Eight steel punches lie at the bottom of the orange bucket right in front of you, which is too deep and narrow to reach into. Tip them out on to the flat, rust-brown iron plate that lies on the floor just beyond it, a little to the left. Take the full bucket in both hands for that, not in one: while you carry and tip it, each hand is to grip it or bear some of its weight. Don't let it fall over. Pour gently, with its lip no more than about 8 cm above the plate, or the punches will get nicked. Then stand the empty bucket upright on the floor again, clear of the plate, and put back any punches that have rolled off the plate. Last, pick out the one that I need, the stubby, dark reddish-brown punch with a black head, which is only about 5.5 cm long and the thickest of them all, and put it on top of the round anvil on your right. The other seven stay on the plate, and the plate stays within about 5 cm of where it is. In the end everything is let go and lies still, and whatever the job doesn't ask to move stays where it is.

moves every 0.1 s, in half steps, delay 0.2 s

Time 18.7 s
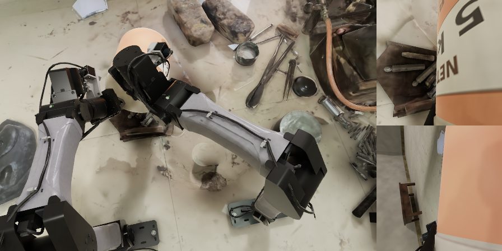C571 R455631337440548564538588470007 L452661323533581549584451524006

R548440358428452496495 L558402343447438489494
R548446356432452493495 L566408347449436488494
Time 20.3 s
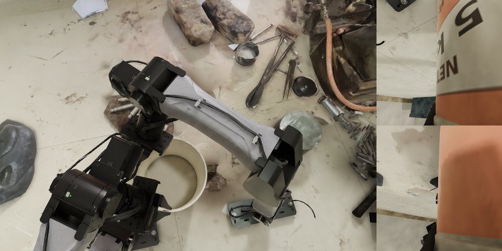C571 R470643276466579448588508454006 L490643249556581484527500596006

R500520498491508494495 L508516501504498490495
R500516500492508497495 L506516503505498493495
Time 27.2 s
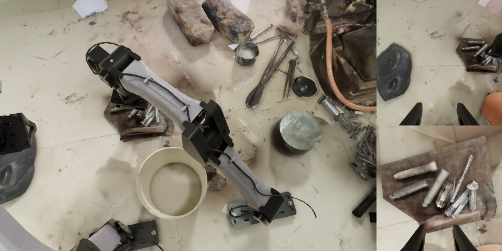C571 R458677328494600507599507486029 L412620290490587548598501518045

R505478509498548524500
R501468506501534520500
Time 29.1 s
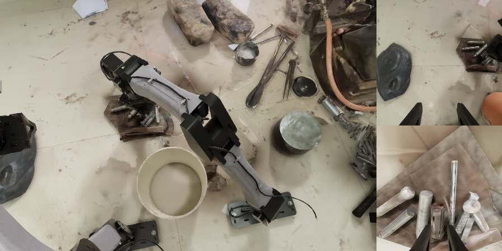C571 R461688332493600507590509456022 L412620290490587548598501518045

R504502490
R503502492
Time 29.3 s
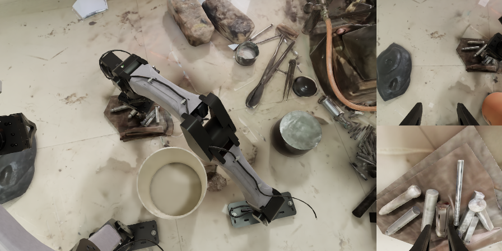C571 R460687332491599507589511456022 L412620290490587548598501518045

R503502494
hold
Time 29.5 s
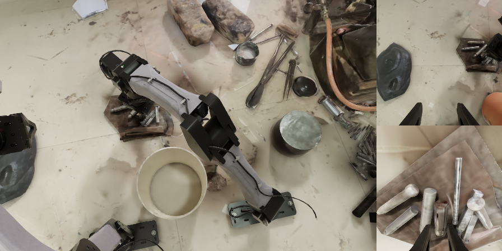C571 R460688331492600505589510456022 L412620290490587548598501518045

hold
hold
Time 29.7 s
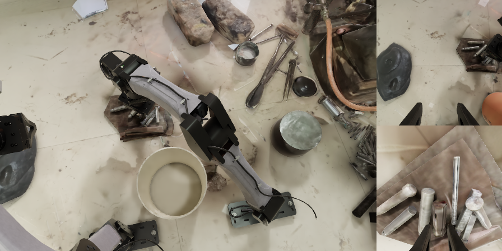C571 R460688331492600505589509455022 L412620290490587548598501518045

R500502498
hold
R500508498
R500514500498500498500
R500520500
R500526502
R498526502498500498500
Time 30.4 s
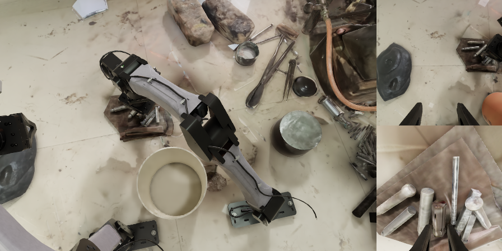C571 R461688331493600504589509455022 L412620290490587548598501518045

R498524502
R495520503
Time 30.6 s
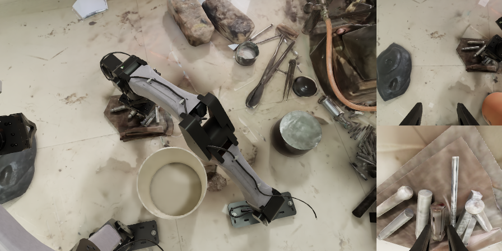C571 R461690331493600504589508455022 L412620290490587548598501518045

R495514503
R495512503
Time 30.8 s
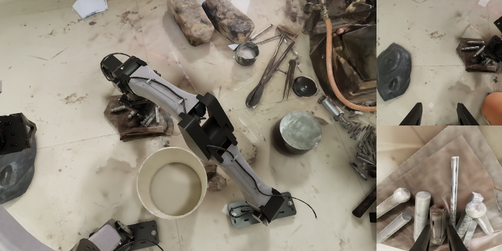C571 R461691331494600503589507455022 L412620290491587548598501518045

R497512504
R497512504
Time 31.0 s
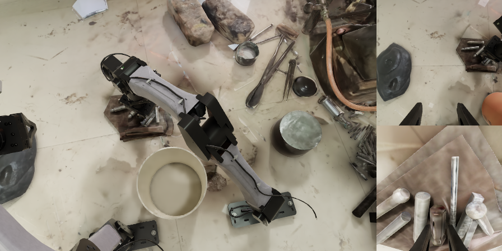C571 R461691331494600503589507455022 L412620290491587548598501518045

R497512504
R495512503
R497510504
R497506504
hold
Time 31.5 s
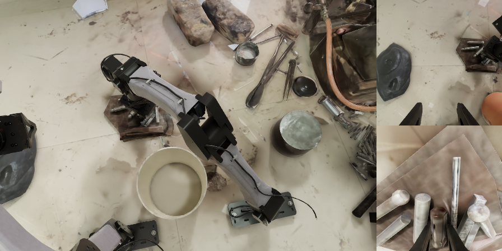C571 R461692331494600503589506455022 L412620290491587548598501518045

hold
hold
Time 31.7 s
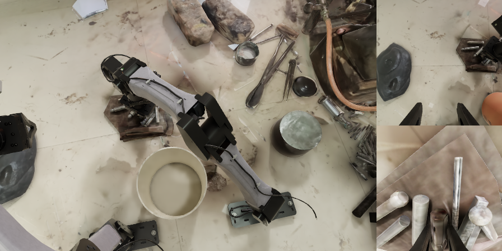C571 R461692331494600503589506455022 L412620290491587548598501518045

hold
hold
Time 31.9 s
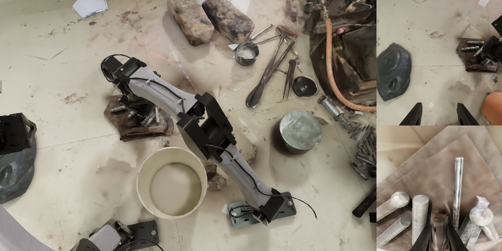C571 R460692331494600503589507455022 L412620290491587548598501518045

hold
R500500500500500498479
R500500500500500498479
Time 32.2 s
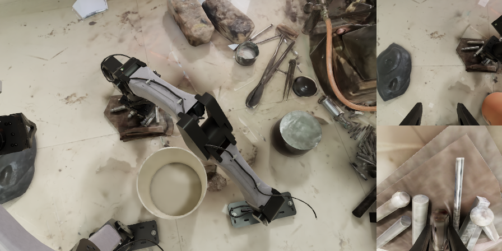C571 R460692331494600503589507455022 L412620290491587548598501518045

R500500500500500500482
R502500500498500500482
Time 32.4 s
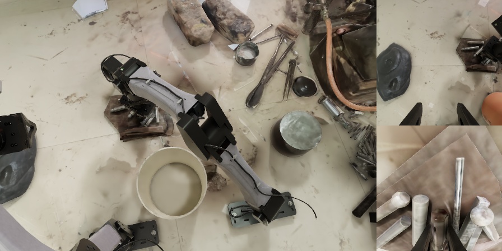C571 R460692331494600503589507455020 L412620290491587548598501518045

R500500500498500500482
hold
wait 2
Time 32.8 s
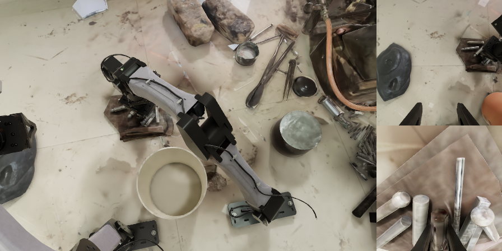C571 R460692331494600503589507455020 L412620290491587548598501518045

hold
hold
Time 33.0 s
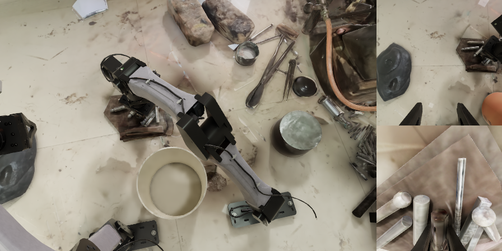C571 R460692331494600503589507455020 L412620290491587548598501518045

R519472485493500491490
R537444470486500484490
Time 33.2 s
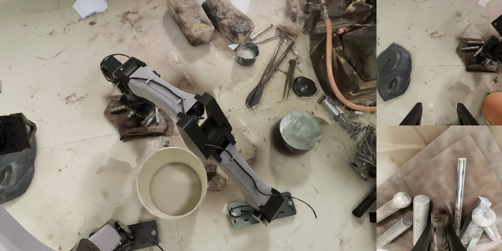C571 R460692331494600503589507455020 L412620290491587548598501518045

R523406482493498491490
R505372497502496502490
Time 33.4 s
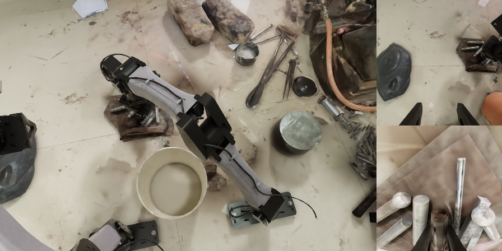C571 R461692331495600502589505455020 L412620290491587548598501518045

R515372508507496507490
R539390506505494505490
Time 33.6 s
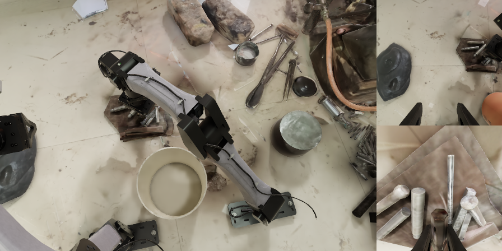C571 R461686331496600501589504455020 L412620290491587548598501518045

R588418496498492498490
R619408505500492498490
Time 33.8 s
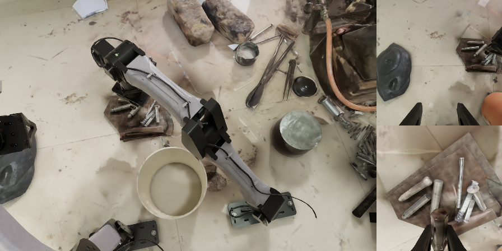C571 R459677333492600505589509455020 L412620290491587548598501518045

R648390512505492505490
R653378521512492512490
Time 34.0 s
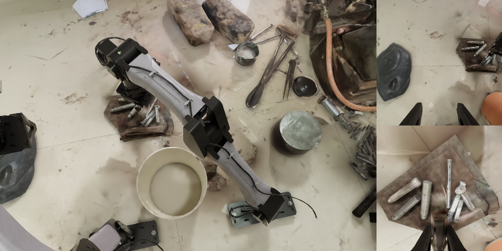C571 R465677331497600500590503456020 L412620290491587548598501518045

R658390514514490514490
R654410511514488512490
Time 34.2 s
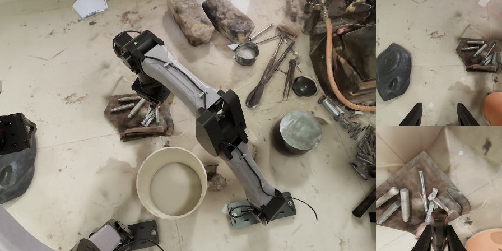C571 R478672332500600497589499455020 L412620290491587548598501518045

R654428503512486512490
R654438499512484512490
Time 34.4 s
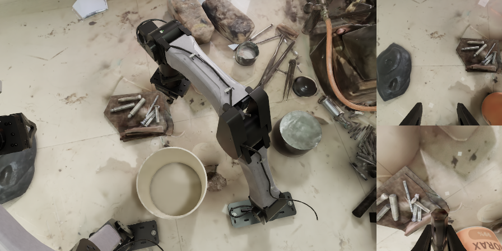C571 R492666333499600498589500454020 L412620290491587548598501518045

R655442491513484510490
R654444487515484510490
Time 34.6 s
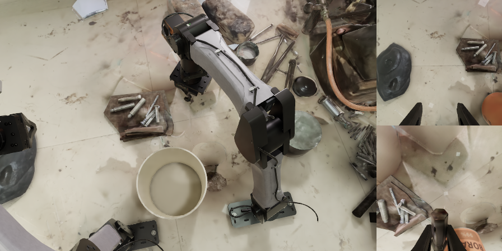C571 R506663333499600497589500454020 L412620290491587548598501518045

R653448478515482510490
R652456474515482508490
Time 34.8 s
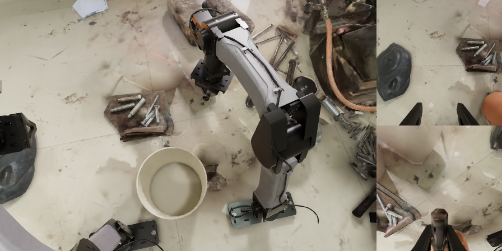C571 R520661333498600496589500454020 L412620290491587548598501518045

R651462466515482507490
R650468460515480507490
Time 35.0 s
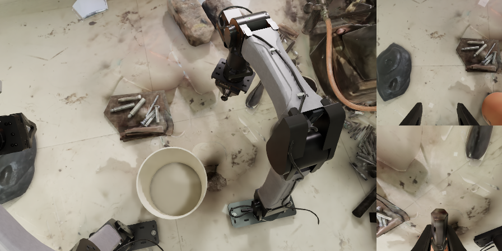C571 R533659331497600496589501454020 L412620290491587548598501518045

R647476453517480505490
R646480449518480503490
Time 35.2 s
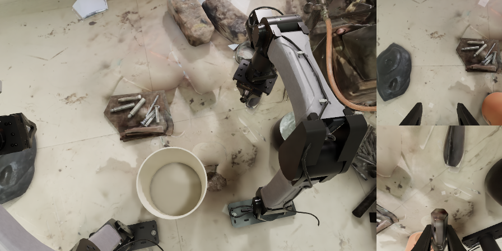C571 R547658329496600496589502454020 L412620290491587548598501518045

R640492440518482501490
R636500437520486499490
